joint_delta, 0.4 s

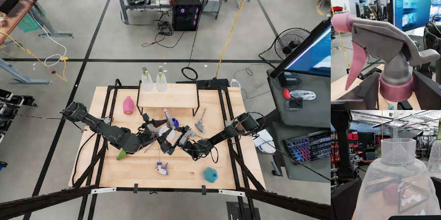R joints 28 113 53 77 62 -15, -67 3 238, 57 81 13, 82 -58 2, 72. L joints -26 96 84 6 -61 -5, -75 -6 390, 55 -83 -7, -83 -55 0, 33. Camera -253 8 928, 42 1 -91, 1 -100 0

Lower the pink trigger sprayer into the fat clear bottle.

R500479509469500502459 L500488406580500500467
